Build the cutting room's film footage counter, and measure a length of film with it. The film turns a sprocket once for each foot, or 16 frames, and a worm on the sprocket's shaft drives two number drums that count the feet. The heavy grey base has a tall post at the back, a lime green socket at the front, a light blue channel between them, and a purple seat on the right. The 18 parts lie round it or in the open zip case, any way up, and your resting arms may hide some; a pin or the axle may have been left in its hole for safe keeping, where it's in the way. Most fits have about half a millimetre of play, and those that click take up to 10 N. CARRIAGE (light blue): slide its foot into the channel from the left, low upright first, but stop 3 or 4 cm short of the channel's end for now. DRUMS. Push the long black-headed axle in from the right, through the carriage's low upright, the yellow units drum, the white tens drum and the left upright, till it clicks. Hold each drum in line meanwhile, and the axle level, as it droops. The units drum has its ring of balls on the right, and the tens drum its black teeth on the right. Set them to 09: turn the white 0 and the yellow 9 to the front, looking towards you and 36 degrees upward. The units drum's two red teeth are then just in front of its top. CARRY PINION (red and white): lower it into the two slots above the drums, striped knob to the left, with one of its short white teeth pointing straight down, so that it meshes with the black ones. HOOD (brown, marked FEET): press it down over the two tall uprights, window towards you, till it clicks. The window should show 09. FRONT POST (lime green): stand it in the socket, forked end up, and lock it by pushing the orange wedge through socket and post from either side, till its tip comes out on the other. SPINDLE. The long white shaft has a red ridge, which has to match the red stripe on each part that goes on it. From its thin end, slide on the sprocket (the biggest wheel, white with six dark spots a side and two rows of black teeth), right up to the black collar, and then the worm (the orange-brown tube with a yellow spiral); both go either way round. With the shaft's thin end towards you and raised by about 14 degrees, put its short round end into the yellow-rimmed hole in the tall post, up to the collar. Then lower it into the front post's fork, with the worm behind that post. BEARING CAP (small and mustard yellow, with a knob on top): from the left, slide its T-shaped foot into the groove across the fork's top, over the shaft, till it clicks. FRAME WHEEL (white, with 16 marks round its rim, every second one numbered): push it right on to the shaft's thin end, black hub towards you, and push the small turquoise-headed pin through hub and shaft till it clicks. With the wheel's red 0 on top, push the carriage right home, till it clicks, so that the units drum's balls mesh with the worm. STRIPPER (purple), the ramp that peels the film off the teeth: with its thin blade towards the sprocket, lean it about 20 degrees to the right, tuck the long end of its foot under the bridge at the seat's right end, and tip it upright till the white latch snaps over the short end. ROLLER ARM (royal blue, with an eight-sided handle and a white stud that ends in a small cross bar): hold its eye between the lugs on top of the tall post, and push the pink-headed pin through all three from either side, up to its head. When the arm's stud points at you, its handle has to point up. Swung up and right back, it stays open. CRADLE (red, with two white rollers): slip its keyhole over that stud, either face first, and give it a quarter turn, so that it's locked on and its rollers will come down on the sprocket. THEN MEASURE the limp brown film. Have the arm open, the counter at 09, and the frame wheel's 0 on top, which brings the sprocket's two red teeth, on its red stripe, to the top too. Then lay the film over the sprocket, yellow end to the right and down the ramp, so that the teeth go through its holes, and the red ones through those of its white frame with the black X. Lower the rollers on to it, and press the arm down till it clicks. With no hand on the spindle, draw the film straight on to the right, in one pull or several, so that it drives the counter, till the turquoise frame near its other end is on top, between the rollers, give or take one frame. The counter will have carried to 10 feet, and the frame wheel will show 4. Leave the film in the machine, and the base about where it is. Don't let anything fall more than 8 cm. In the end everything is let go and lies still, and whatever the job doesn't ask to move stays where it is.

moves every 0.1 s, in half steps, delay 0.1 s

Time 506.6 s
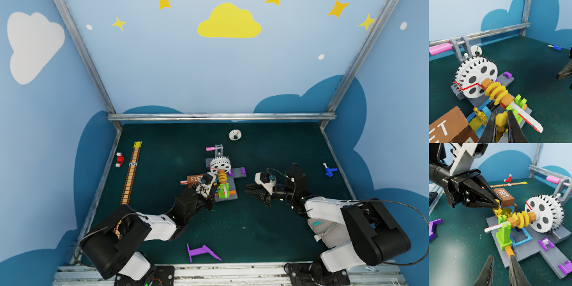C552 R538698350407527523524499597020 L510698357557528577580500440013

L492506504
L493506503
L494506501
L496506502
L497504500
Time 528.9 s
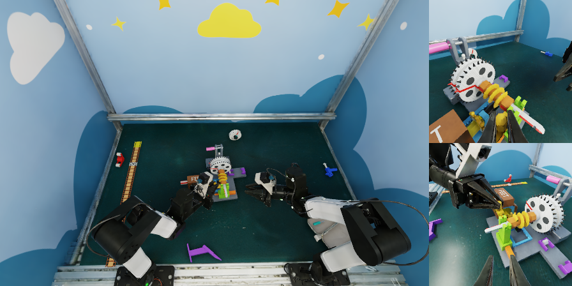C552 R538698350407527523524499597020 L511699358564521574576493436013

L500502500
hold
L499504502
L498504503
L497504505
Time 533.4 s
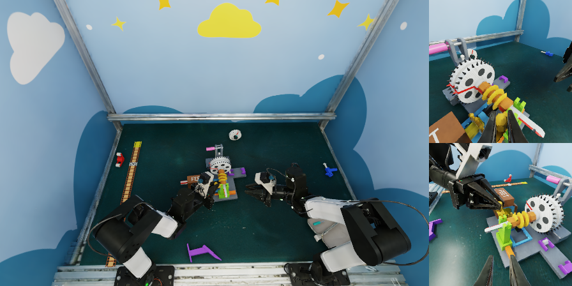C552 R538698350407527523524499597020 L511699358564521574577494436013

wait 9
L500502500499500502490
hold
hold
hold
hold
hold
hold
hold
L500502500499498502490
hold
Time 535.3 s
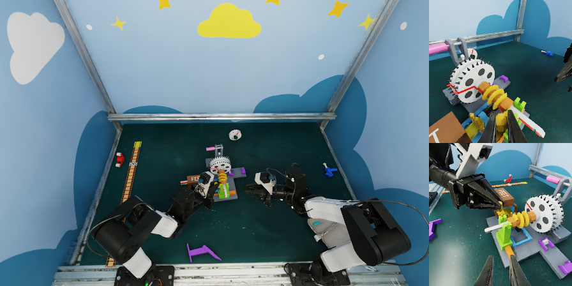C552 R538698350407527523524499597020 L511699358563522574577494436012

hold
L500500500
hold
hold
hold
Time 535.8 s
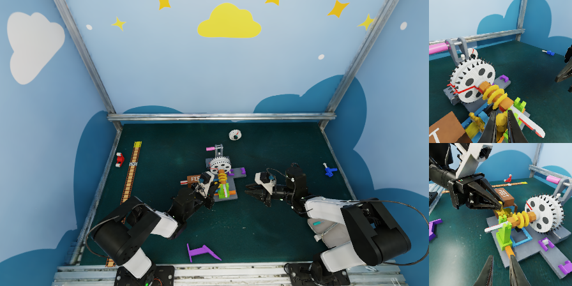C552 R538698350407527523524499597020 L511699358563523575577495437012

hold
hold
hold
L501500498500500503490
hold
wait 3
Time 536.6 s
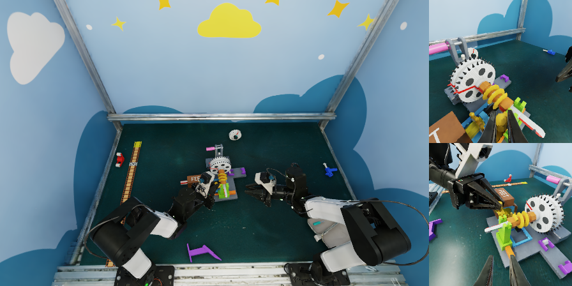C552 R538698350407527523524499597020 L511699358562523575577496437012

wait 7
L500502500500498500490
hold
hold
hold
hold
L500504500499498502490
L497506500498498503490
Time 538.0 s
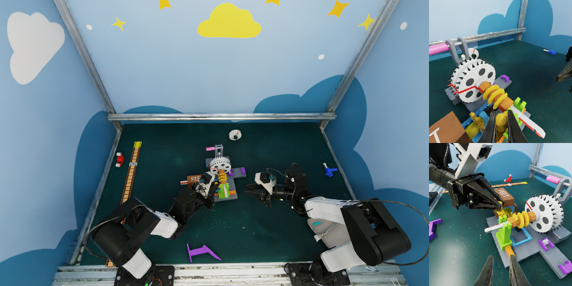C552 R538698350407527523524499597020 L511699358562523575578496437012

L497506500
L498506499497498505490
L500506500497496505490
L500504500497496505490
L500504500
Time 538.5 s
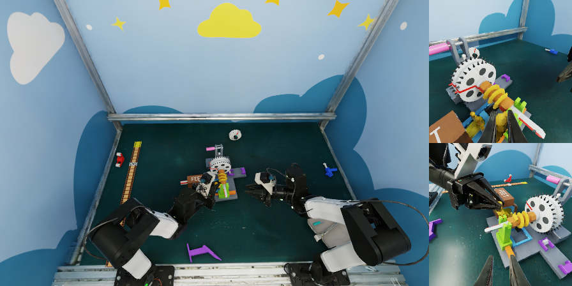C552 R538698350407527523524499597020 L511699358560524576579497439012

hold
L500504500499498504490
L500502500
hold
L500500500499498504490
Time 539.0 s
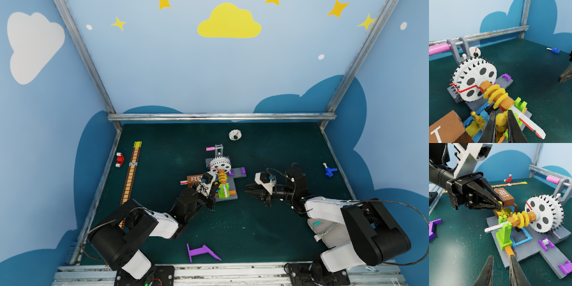C552 R538698350407527523524499597020 L511699358559525577580498440012

hold
hold
L501500498499498502490
L501500498499496502490
L501498498
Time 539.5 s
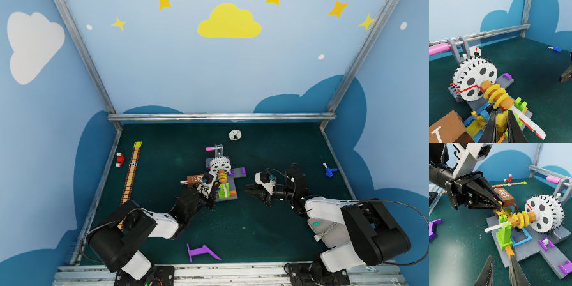C552 R538698350407527523524499597020 L512699358557527577580499441012

L500498500499498502490
L503496500
L504496501500498500490
L510496500
L516496502
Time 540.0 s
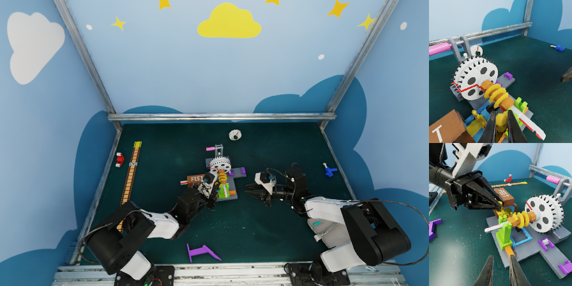C552 R538698350407527523524499597020 L512699358555528578582501442012

L518496503
L514498500
L510498500
L507498500
L507498500
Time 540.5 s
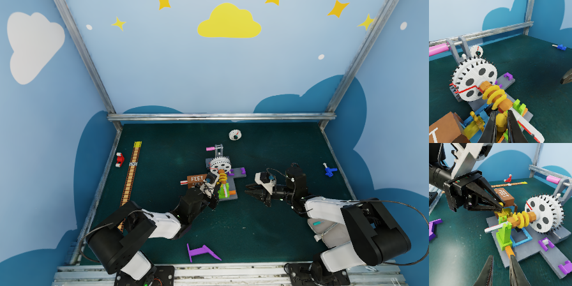C552 R538698350407527523524499597020 L513699358554529579582501443012

L507498500
L507498500
L507498500
L506498499
L506498499
L506498499
L506498499
L503498500
hold
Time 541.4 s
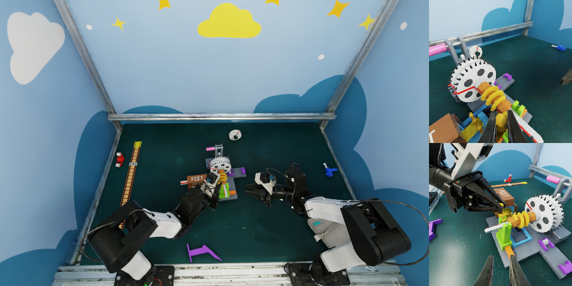C552 R538698350407527523524499597020 L514699358555528579582501443012

hold
L507498500
L512498501500504497490
L517498500
L522498501
L519498501
L519498501
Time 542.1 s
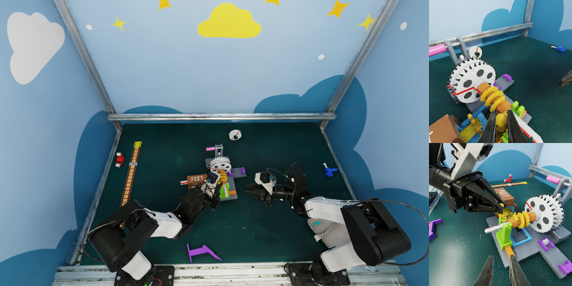C552 R538698350407527523524499597020 L514698358555528579582501443012

L519498501500506497490
L519498501500506497490
L519498501498506499490
L519498501498506499490
L516498502498506499490
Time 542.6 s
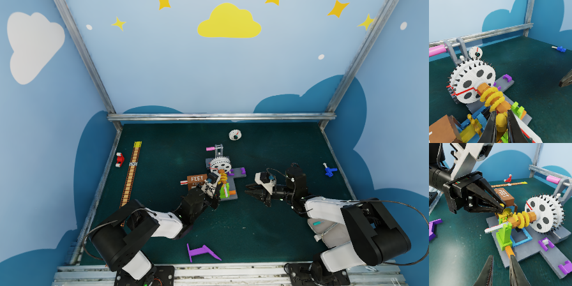C552 R538698350407527523524499597020 L515698358555527579582501443012

L514498500498506499490
L513498499
L507498497
L504498498
L504498498
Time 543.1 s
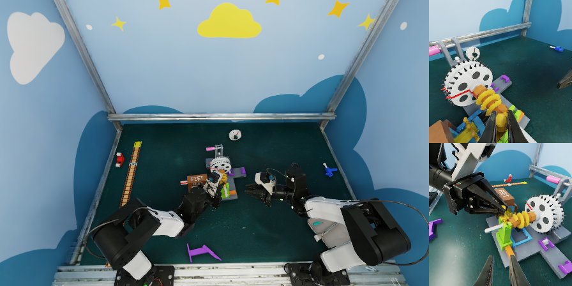C552 R538698350407527523524499597020 L516698359556528578581500442012

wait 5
L506498499
L510496500502500497490
L517496500
L519498501
L512498501
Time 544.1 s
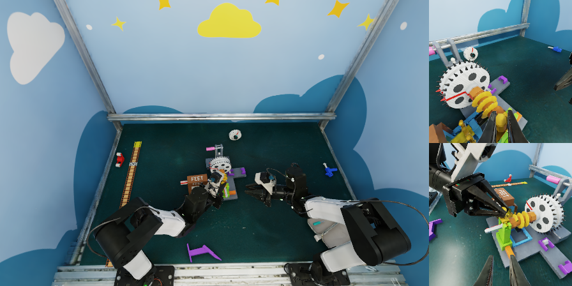C552 R538698350407527523524499597020 L518698359556527578581500442012

L510498500
L510498500
L510498500
L510498500
L510498500
L508498499
L508498499
L508498499
L508498499
L508498499
L508498499
L508498499
L508498499
L506498499
L503498500
L508496499501504496490
L515494496501506496490
L515494496501506496490
L515494496501506496490
L515494496501506496490
L515494496501506496490
L515494496501506496490
L515494496501506496490
L514494498501506496490
L512494496501506496490
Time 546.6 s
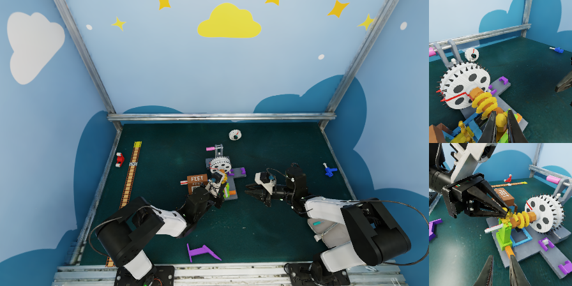C552 R538698350407527523524499597020 L518698359556527579582501442012

L513494495501506496490
L513494495501506496490
L513494495501506496490
L512494496501506496490
L512494496501506496490
L513494495501506496490
L513492495501506496490
L515490493502506494490
L515490493502506494490
L515490493502506494490
L515490493502506494490
L515490493502506494490
L515490493502506494490
L513490495502506494490
L515490493502506494490
L515490493502506494490
L515490493502506494490
L513492495501506496490
L513492495502506494490
L513492495502506494490
L513490495501506496490
L515488493503506492490
L516484494502506490490
L517486493502508490490
L519488491502508490490
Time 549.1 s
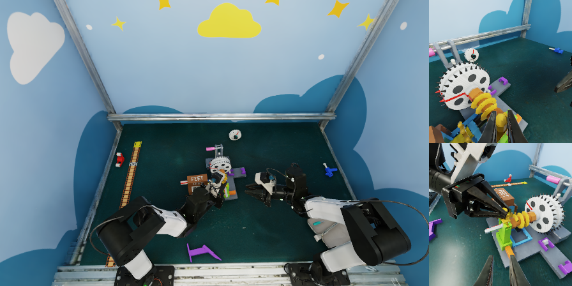C552 R538698350407527523524499597020 L519698359556526579581501442012

L519490491501510491490
L516490492502510494490
L515490493502510494490
L512492494501510496490
L515492493500510497490
L516492492501510498490
L515490493501508498490
